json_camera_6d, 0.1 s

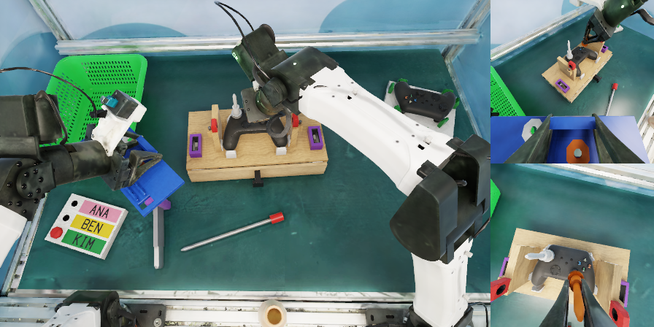R 41 -125 673, -8 -4 100, 97 -24 7, 15. L -180 -27 556, 57 -19 80, 71 61 -36, 52. Camera 708, -5 -47 -88
{"right": {"position": [0.041, -0.125, 0.673], "rotation": [-0.238, -0.969, -0.059, 0.968, -0.242, 0.072], "gripper": 0.015}, "left": {"position": [-0.180, -0.027, 0.556], "rotation": [0.416, -0.769, -0.485, 0.705, 0.609, -0.363], "gripper": 0.052}}

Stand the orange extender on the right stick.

{"right": {"position": [0.041, -0.122, 0.681], "rotation": [-0.236, -0.970, -0.066, 0.968, -0.240, 0.073], "gripper": 0.011}, "left": {"position": [-0.180, -0.027, 0.556], "rotation": [0.416, -0.769, -0.485, 0.706, 0.609, -0.362], "gripper": 0.049}}
